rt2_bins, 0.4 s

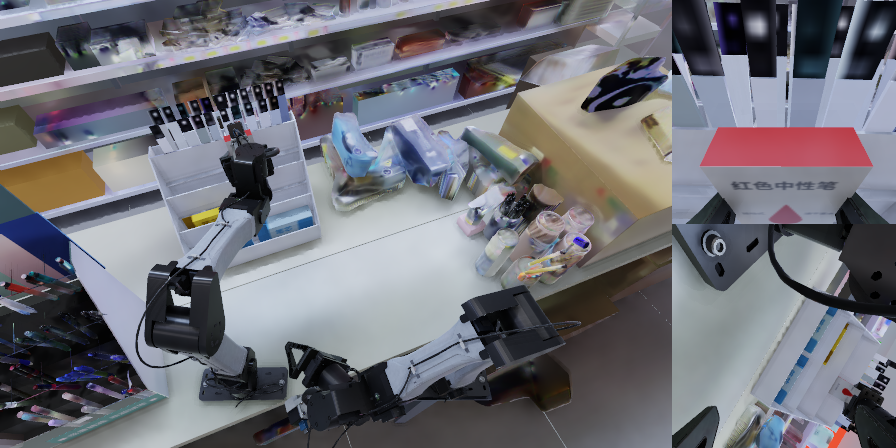R 45 85 105, 65 64 -40, -1 54 84, 92. L 480 233 284, 92 34 -19, 36 -93 3, 64. Camera -154 2 886, 56 1 -83, -1 -100 -2

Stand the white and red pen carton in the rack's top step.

0 128 128 128 128 128 128 0 128 128 118 127 130 128 189
